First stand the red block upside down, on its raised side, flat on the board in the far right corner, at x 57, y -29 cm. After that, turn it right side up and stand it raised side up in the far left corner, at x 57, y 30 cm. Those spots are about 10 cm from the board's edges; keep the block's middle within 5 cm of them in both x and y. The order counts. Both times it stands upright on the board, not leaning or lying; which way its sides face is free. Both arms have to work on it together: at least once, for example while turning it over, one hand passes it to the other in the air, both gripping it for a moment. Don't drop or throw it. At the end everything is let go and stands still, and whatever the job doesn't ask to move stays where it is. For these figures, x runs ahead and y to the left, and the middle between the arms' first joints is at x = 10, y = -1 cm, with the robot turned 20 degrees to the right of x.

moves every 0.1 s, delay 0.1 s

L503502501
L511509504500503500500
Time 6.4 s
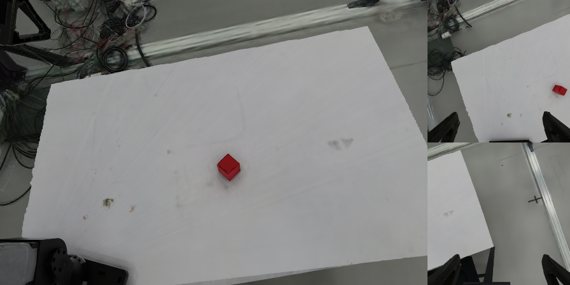C563 R597561282513586549598498478093 L425564323512588545597499476094

L523519508500505500500
L538530511500508500500
L551537512501510500500
L561543509503511500500
L569549504504512500500
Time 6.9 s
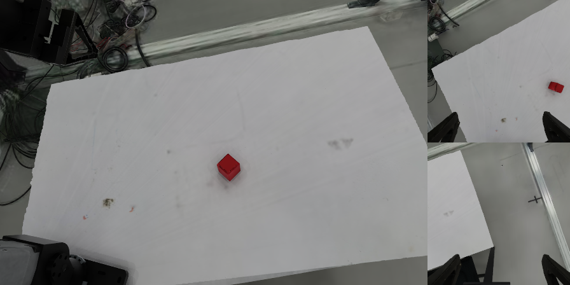C563 R597561282513586549598498478093 L442578324518591538592498461094

L573554495505512499500
L573555486507511498500
L569555477507510497500
L563552470508510496500
L554546466508509494500
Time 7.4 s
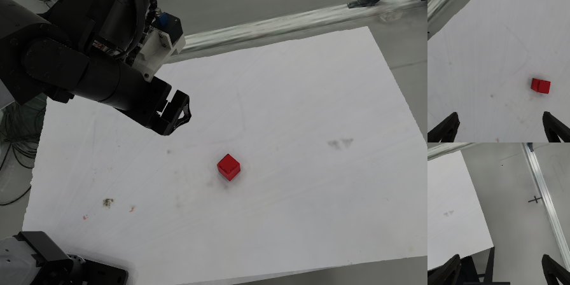C563 R597561282513586549598498478093 L473608309525592531578500437094

L544540466508507494500
L533531470507505493500
L525520478507503493500
L516510489506500494500
L511501499505498495500
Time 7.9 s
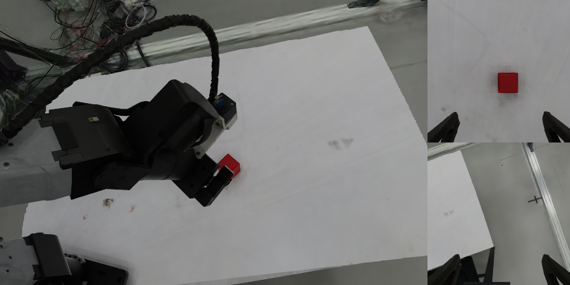C563 R597561282513586549598498478093 L482622296531590531570500429094

L506495505504497496500
L503495505503497498500
L500497503502498499500
L499498502
L499498501
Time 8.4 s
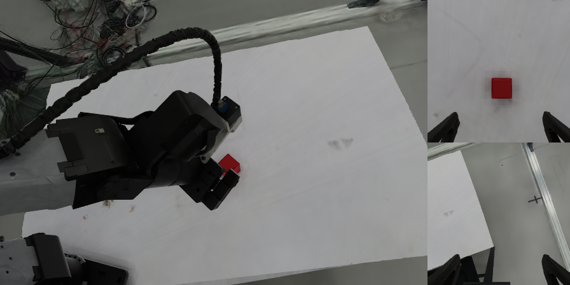C563 R597561282513586549598498478093 L484622297534588534572499430094

L499498501
hold
hold
hold
hold
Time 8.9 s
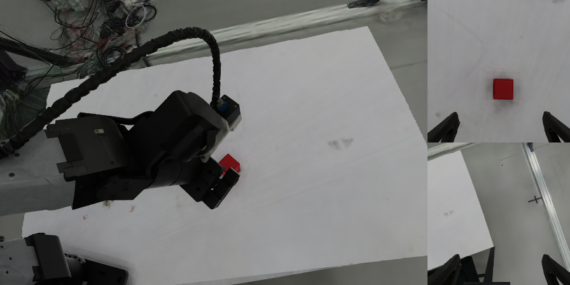C563 R597561282513586549598498478093 L484621297533588535572500431094

L505511503500501500471
L508520506500501500471
L511527507500502501484
L510524507
L511518508
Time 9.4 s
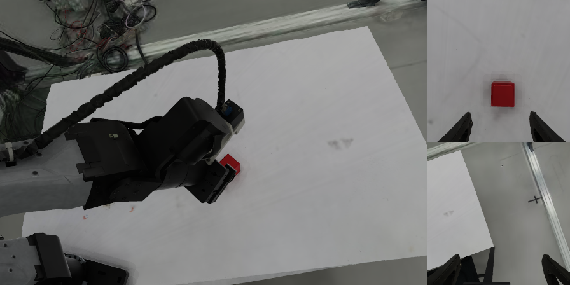C563 R597561282513586549598498478093 L486627298532588534572500431065

L510513508
L509514507
L506514505
L505514505
L505513504
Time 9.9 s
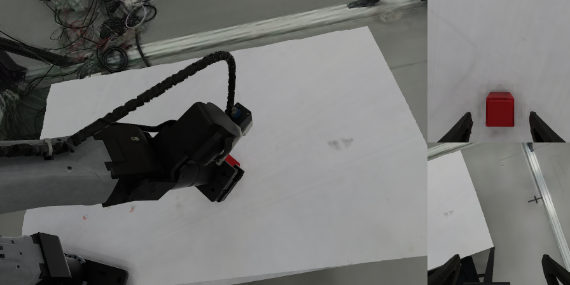C563 R597561282513586549598498478093 L489631300534587535572500431065

L505513504
L504513504
L502510503499502501484
L501508502499502501484
L500507502499502501491
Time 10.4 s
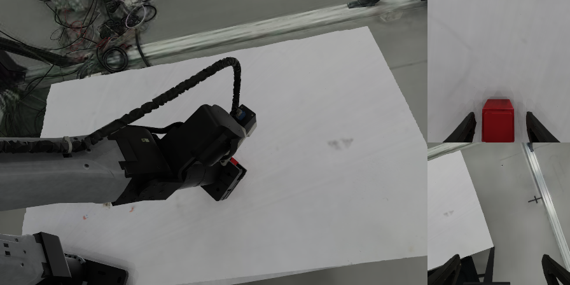C563 R597561282513586549598498478093 L490633301535587536572500430049

L499507501
L499507501
L498508501
L499507500498501501467
L500504499499501500467
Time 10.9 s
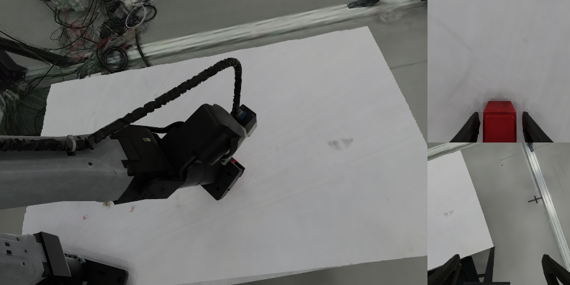C563 R597561282513586549598498478093 L490635301534587535571500430033

L501501499499501500482
L500501499499501500485
L500501499500500500485
L500501499500500500485
hold
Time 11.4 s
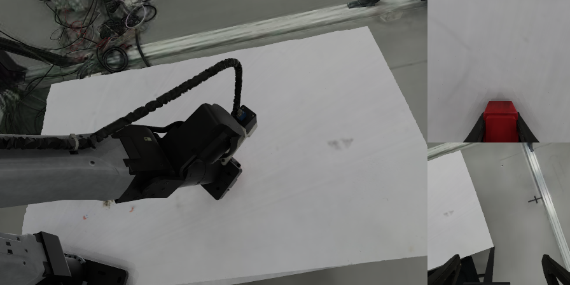C563 R597561282513586549598498478093 L490635301535587535571500429031

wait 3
R493502514502502507471 L500490500500499499490
R486504527504504514471 L501479501499499498490
R486504528505504514484 L501478501
R482502533506505518500 L504469505500498491490
R478499535507507520500 L507462509501496484490
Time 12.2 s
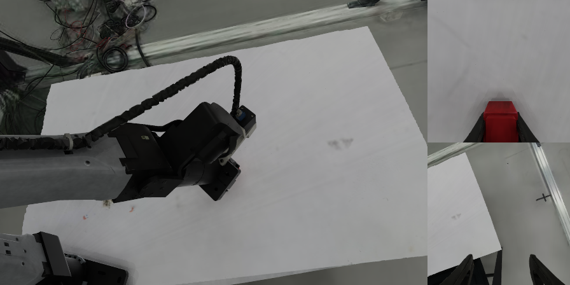C563 R593564289504587550596511474064 L490632301536587533571497429031

R480498530506506518500 L507466510501496485490
R478498533506506520500 L509467510501495483490
R475496535506507522500 L510470510501495481490
R478494529506505518500 L508474508501496484490
R475495531504505520500 L511468512502495481490
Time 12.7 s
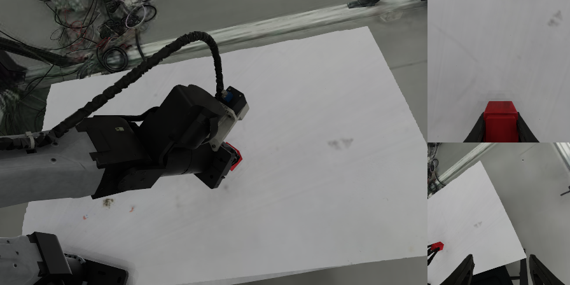C563 R586567300489585552590531468064 L490625304547581535573487433031

R472496532503506522500 L514465514502495479490
R476495527503505518500 L512469513502496482490
R473498529502505520500 L513468514502496480490
R470497530501506523500 L515465516502496478490
R475496525501505519500 L512469514502496481490
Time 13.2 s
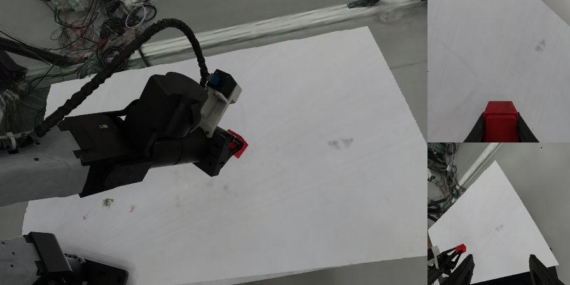C563 R578569309474581553579549462064 L493619308558572538573474437031

R472497526499505521500 L514465516503496479490
R469496527498505523500 L516462517503496477490
R461497530497505526500 L517460521503495474490
R458500531495504527500 L518458523503494473490
R457501529493505528500 L519459523503494473490
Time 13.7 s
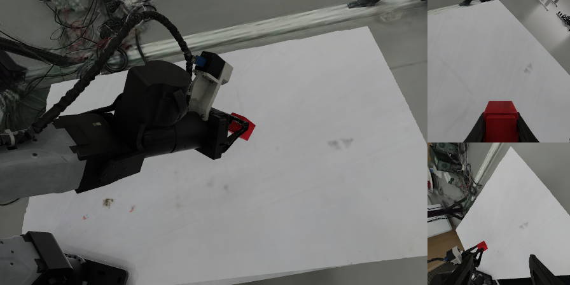C563 R565573319455575549559566453064 L497610315571555543569456443031

R457499527492505528500 L519462524503495473490
R456498525490504528500 L518463524503495473490
R456497524489503527500 L517461525503495472490
R456498521488503527500 L517458524503495472490
R456499518486502526500 L517456524504494471490
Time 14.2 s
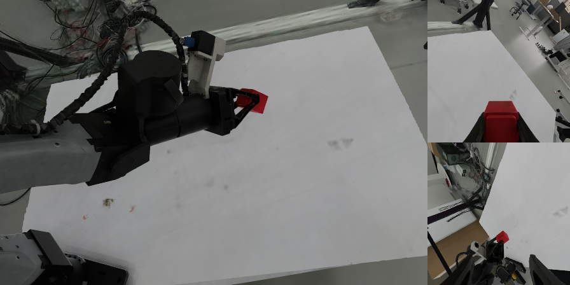C563 R549577328436565541535571439064 L503604323580536549559438448031

R455500515485502526500 L516455524504494471490
R455500514484501525500 L515453524505494471490
R468497510489501518500 L511457519505495477490
R471496508489500517500 L510454519506495478490
R474495507490500515500 L509453519506495478490
